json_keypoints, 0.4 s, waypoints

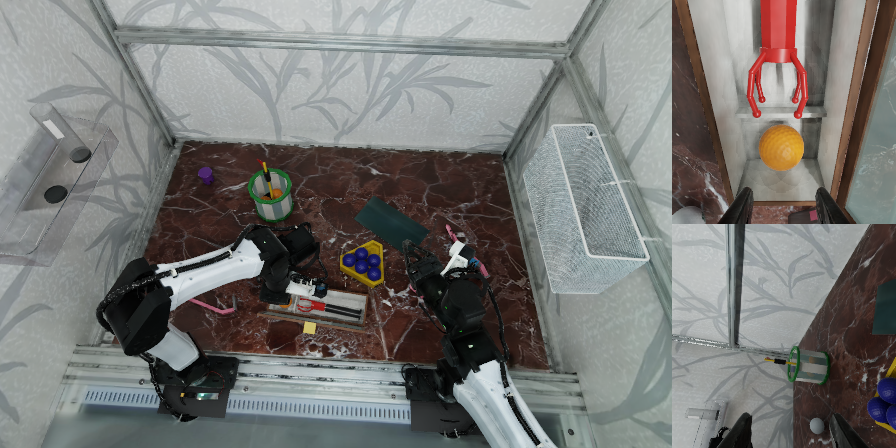R 250 -187 222, 88 46 -10, 3 -26 -97, 45. L 182 108 83, 0 1 -100, -99 11 0, 40. Camera -139 -43 972, 51 3 -86, 6 -100 0
{"right": {"points": [144.1, -242.1, 233.6, 249.2, -178.6, 253.1, 250.8, -195.4, 190.1]}, "left": {"points": [181.7, 107.0, 202.5, 152.1, 111.5, 82.5, 211.5, 105.1, 82.5]}}

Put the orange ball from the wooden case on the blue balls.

{"right": {"points": [144.2, -242.4, 233.5, 249.1, -178.5, 253.4, 250.8, -195.4, 189.7]}, "left": {"points": [182.6, 110.2, 172.2, 151.0, 115.1, 51.9, 216.9, 107.9, 52.5]}}
